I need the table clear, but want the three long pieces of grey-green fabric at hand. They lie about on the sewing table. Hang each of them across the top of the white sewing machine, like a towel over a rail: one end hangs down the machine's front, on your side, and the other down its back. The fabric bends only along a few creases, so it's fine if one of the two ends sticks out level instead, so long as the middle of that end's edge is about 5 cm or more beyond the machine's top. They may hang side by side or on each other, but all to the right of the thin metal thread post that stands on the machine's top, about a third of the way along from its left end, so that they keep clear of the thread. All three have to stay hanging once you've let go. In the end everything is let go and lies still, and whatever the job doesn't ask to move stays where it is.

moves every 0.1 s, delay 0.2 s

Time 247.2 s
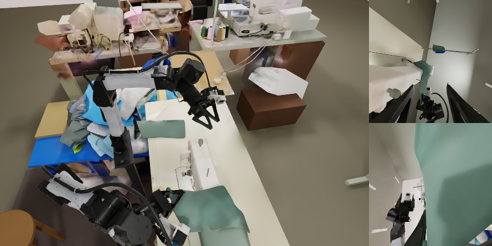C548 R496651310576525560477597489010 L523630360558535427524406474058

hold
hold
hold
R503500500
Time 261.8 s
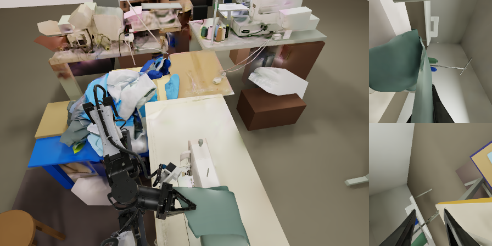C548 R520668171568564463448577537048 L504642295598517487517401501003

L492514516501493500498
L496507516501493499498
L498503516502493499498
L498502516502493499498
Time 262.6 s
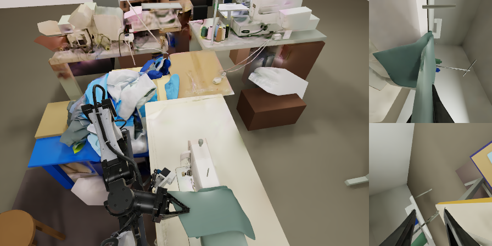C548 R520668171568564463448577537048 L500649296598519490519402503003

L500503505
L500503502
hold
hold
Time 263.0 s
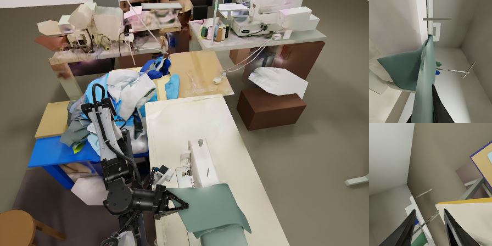C548 R520668171568564463448577537048 L500650298598518494518402502003

hold
hold
L501500499500500500540
L501500499500500500540
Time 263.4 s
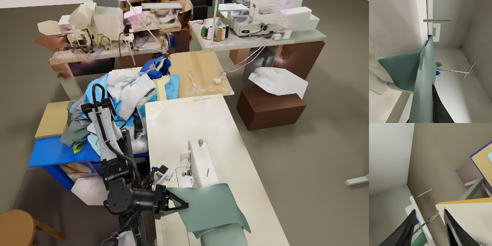C548 R520668171568564463448577537048 L500650299598518494518402502003

L501500499500500500527
L500500499500501500505
hold
hold
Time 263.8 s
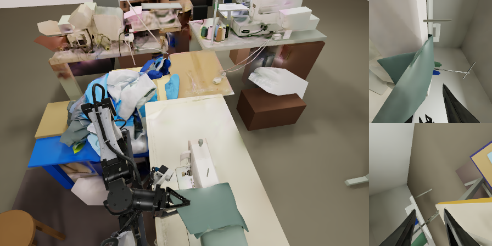C548 R520668171568564463448577537048 L500650299598518495518402502045

hold
hold
L492504499501501500506
L483507499502502500506
L467511500503504501500
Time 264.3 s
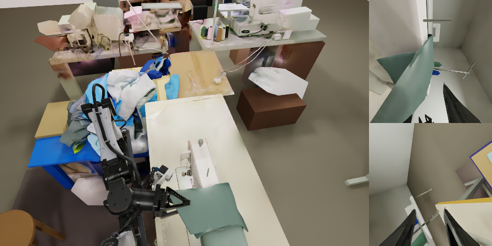C548 R520668171568564464448577538048 L500650299598518494518402502046

L456511503503505500500
L459498524501507501500
L467486545500508503500
L474480559499510504500
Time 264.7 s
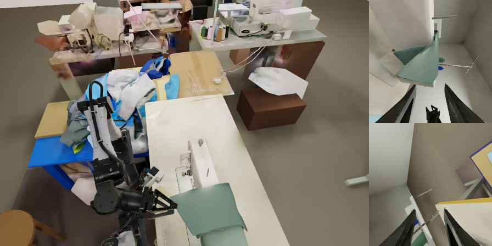C548 R520668171568564464448577538048 L486655299597520487519402495050

L475483560498512505500
L478499550500513505500
L481510541502512505500
L486516527504510505500
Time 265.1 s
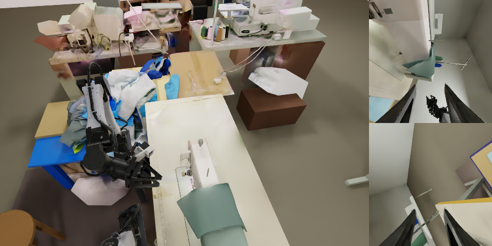C548 R520668171568564464448577538048 L476646321595521476521402497050

L490516518504508504500
L496513507503506503500
L499512501504503502500
L501510498504502502500
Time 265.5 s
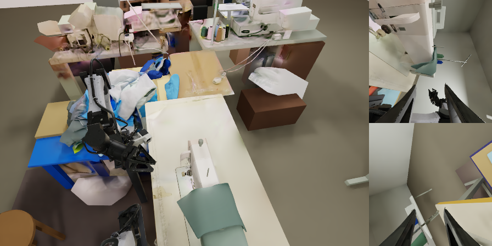C548 R520668171568564464448577538048 L472648330592524469523403495050

L502509498504501502500
L502509498503501502500
L502508498503500502500
L502507498503500501500
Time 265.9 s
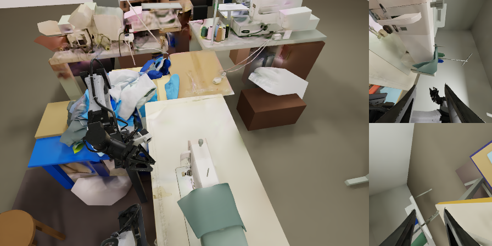C548 R520668171568564464448577538048 L471649330591524467524403494050

L502506498
L502503499
L501501500
hold
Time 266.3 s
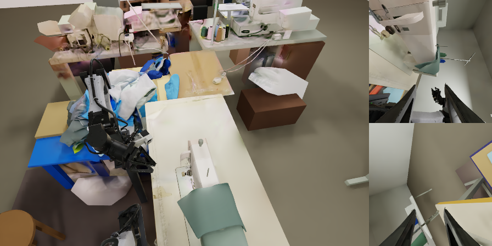C548 R520668171568564464448577538048 L472650330591526468525404491050

hold
hold
hold
hold
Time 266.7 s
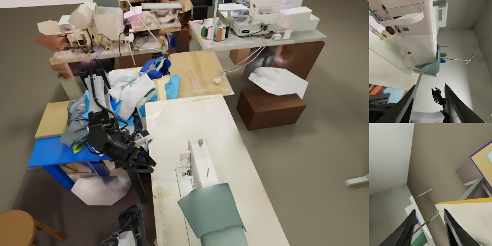C548 R520668171568564464448577538048 L472651330591527468525404491050

hold
hold
hold
hold
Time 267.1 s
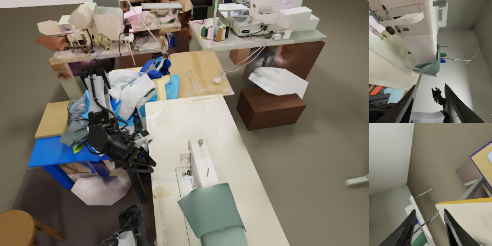C548 R520668171568564464448577538048 L472651330591527468525404491050

hold
hold
hold
hold
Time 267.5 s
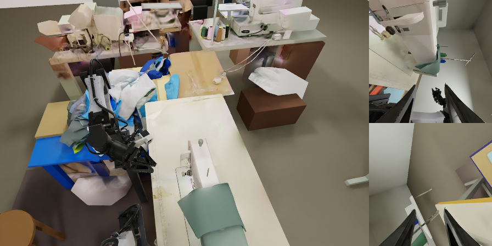C548 R520668171568564464448577538048 L472651330591527468525404491050

done
